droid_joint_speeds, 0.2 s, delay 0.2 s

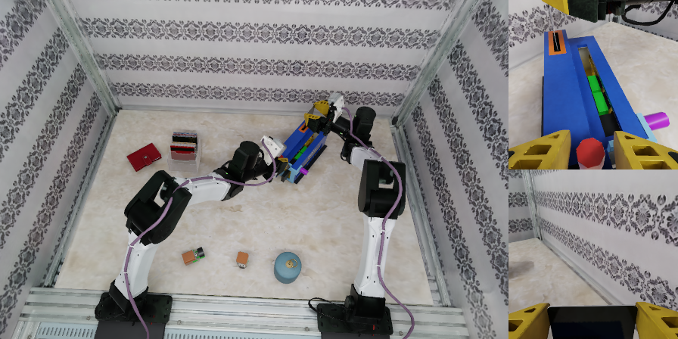R joints -3 141 99 41 -59 1, 613 -193 175, 57 82 0, 82 -57 0, 53. L joints -39 123 77 26 10 3, 453 -94 125, 61 -71 -35, -76 -65 0, 26. Camera -121 -27 954, 53 2 -85, 5 -100 1

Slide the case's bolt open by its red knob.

[0.00, 0.06, -0.02, 0.07, 0.00, 0.00, 0.47, 0.00, 0.00, 0.00, 0.00, 0.00, 0.00, 0.82]
